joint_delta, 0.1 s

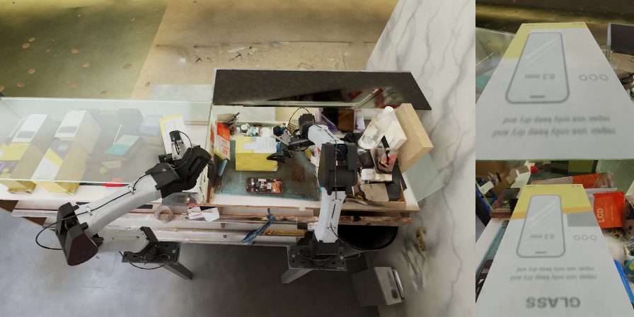R joints 3 123 91 -52 -63 -82, 412 -137 114, 1 89 -45, 100 0 1, 91. L joints -48 69 58 -38 -60 -44, 296 197 256, 86 33 -38, 35 -94 -1, 92. Camera -178 -28 940, 54 2 -84, 3 -100 -1

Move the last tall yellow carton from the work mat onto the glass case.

R508500491507506512501 L503500499505504508500
